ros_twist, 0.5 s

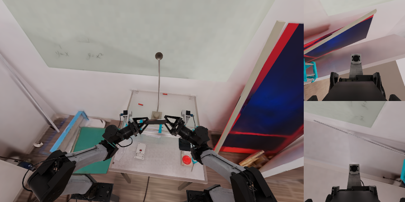R 319 -65 280, 51 85 10, 24 -3 -97, 94. L 305 41 275, 54 -83 13, -24 -1 97, 78. Camera -64 -4 883, 65 3 -76, 7 -100 2

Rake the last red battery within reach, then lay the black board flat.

right_twist: {linear: {x: -0.006, y: 0.006, z: 0.000}, angular: {x: 0.00, y: 0.00, z: 0.01}}
right_gripper: {position: 0.095}
left_twist: {linear: {x: 0.000, y: 0.000, z: 0.000}, angular: {x: 0.00, y: 0.00, z: 0.00}}
left_gripper: {position: 0.065}
